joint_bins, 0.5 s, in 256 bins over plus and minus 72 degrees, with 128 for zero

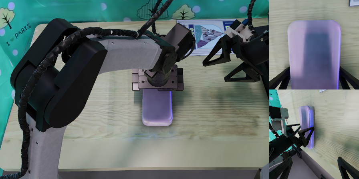R joints -11 108 78 -70 -44 -14, 326 -174 112, 0 71 -71, -1 -71 -71, 92. L joints -41 116 76 -36 -13 -40, 343 -22 21, 34 0 -94, 0 -100 0, 92. Camera -109 -3 690, 55 6 -84, 3 -100 -4

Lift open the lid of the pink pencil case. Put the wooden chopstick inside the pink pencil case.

128 128 128 128 128 128 255 128 126 129 126 128 128 255
